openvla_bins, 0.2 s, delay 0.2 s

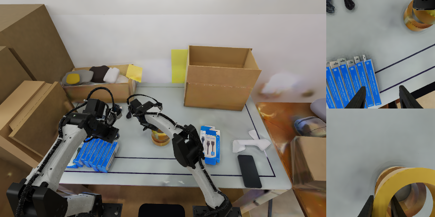R -45 93 928, 22 27 94, 90 32 -31, 24. L -233 124 769, 20 33 92, 89 33 -31, 46. Camera 850, -1 -66 -75

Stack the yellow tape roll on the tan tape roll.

126 130 132 128 128 128 0 128 128 128 128 128 128 126
